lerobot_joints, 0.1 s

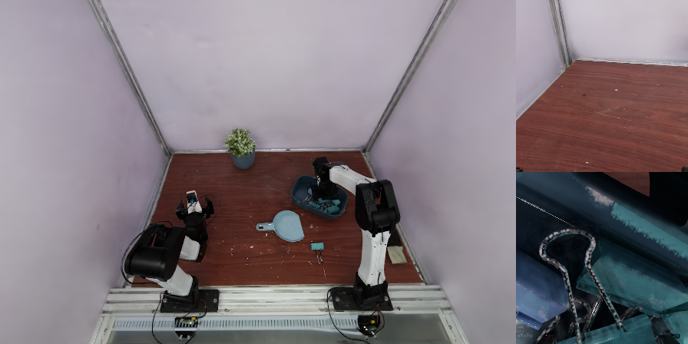R joints 13 120 88 -54 11 12, 408 -252 26, 10 -17 -98, -2 -98 17, 55. L joints -7 90 10 73 -26 2, 354 333 119, 94 32 -12, 31 -95 -9, 87. Camera -122 53 874, 64 1 -77, -1 -100 -1
{"right_j1.pos": 12.8, "right_j2.pos": 119.7, "right_j3.pos": 88.3, "right_j4.pos": -53.9, "right_j5.pos": 11.1, "right_j6.pos": 11.9, "right_grip.pos": 63, "left_j1.pos": -7.0, "left_j2.pos": 90.3, "left_j3.pos": 10.3, "left_j4.pos": 72.9, "left_j5.pos": -26.1, "left_j6.pos": 1.7, "left_grip.pos": 100}

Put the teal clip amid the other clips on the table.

{"right_j1.pos": 13.1, "right_j2.pos": 116.8, "right_j3.pos": 89.2, "right_j4.pos": -57.4, "right_j5.pos": 11.6, "right_j6.pos": 12.2, "right_grip.pos": 57, "left_j1.pos": -7.0, "left_j2.pos": 90.3, "left_j3.pos": 10.3, "left_j4.pos": 72.9, "left_j5.pos": -26.1, "left_j6.pos": 1.7, "left_grip.pos": 100}
